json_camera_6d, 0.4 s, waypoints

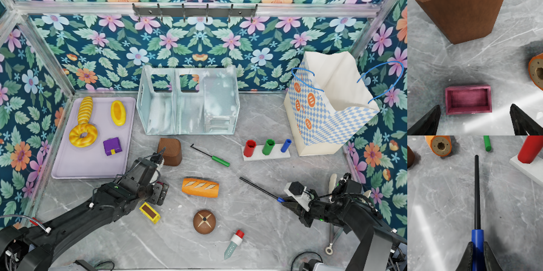R 275 222 815, -65 -1 76, 54 -71 45, 15. L -166 169 835, 17 5 98, 93 34 -18, 81. Camera 853, 1 -53 -85
{"right": {"position": [0.275, 0.222, 0.815], "rotation": [-0.534, -0.702, -0.470, 0.537, -0.712, 0.453], "gripper": 0.015}, "left": {"position": [-0.166, 0.169, 0.835], "rotation": [0.339, -0.941, -0.010, 0.926, 0.336, -0.176], "gripper": 0.081}}

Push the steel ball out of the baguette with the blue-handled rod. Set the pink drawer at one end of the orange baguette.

{"right": {"position": [0.275, 0.222, 0.815], "rotation": [-0.535, -0.702, -0.471, 0.536, -0.712, 0.454], "gripper": 0.003}, "left": {"position": [-0.113, 0.161, 0.811], "rotation": [0.737, -0.673, 0.067, 0.662, 0.698, -0.271], "gripper": 0.082}}
